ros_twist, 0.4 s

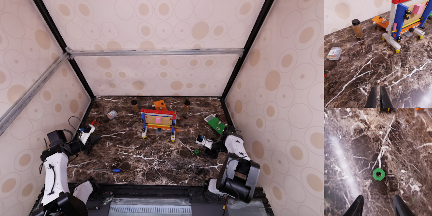R 227 -311 72, 20 45 -87, 91 -42 -1, 44. L 234 292 199, 67 -55 -49, -63 -77 0, 8. Camera -121 -72 885, 64 2 -77, 2 -100 -1

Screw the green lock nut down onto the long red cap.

right_twist: {linear: {x: 0.013, y: 0.037, z: -0.076}, angular: {x: 0.01, y: -0.02, z: -0.25}}
right_gripper: {position: 0.044}
left_twist: {linear: {x: 0.000, y: 0.000, z: 0.000}, angular: {x: 0.00, y: 0.00, z: 0.00}}
left_gripper: {position: 0.007}
